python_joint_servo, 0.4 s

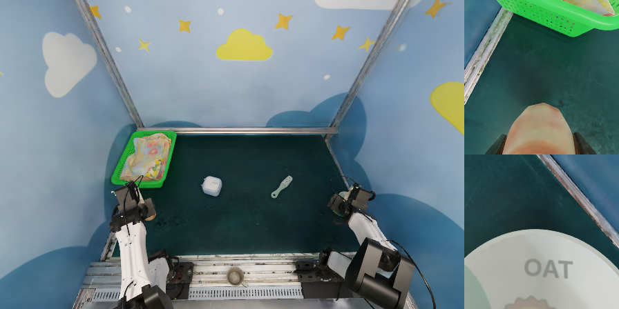R joints -30 65 26 -12 4 4, 248 -458 70, 52 -36 -77, -57 -82 0, 80. L joints 27 49 39 -44 1 1, 210 411 139, 51 26 -82, 44 -90 -2, 51. Camera -117 63 877, 64 -2 -77, -1 -100 1
right.servo_j([-0.516, 1.137, 0.462, -0.203, 0.061, 0.076])
right.gripper.move(0.080)
left.servo_j([0.475, 0.854, 0.675, -0.774, 0.013, 0.009])
left.gripper.move(0.051)

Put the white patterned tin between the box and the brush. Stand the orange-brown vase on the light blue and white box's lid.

right.servo_j([-0.516, 1.130, 0.492, -0.201, 0.058, 0.079])
right.gripper.move(0.039)
left.servo_j([0.483, 0.846, 0.684, -0.764, 0.033, 0.020])
left.gripper.move(0.010)
